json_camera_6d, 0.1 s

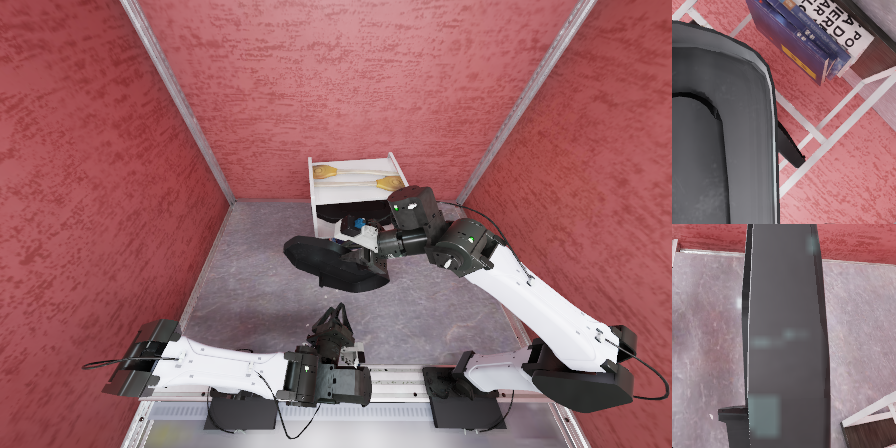R 20 64 499, -82 21 53, 9 -87 48, 24. L 3 225 572, 21 -54 82, -71 49 50, 33. Camera 797, 1 -64 -77
{"right": {"position": [0.020, 0.064, 0.499], "rotation": [-0.561, -0.443, -0.699, 0.087, -0.871, 0.483], "gripper": 0.024}, "left": {"position": [0.003, 0.225, 0.572], "rotation": [0.673, 0.684, 0.281, -0.710, 0.493, 0.503], "gripper": 0.033}}

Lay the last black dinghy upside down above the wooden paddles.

{"right": {"position": [0.048, 0.047, 0.446], "rotation": [-0.639, -0.103, -0.762, 0.091, -0.994, 0.058], "gripper": 0.000}, "left": {"position": [-0.012, 0.223, 0.576], "rotation": [0.664, 0.667, 0.339, -0.731, 0.483, 0.482], "gripper": 0.034}}
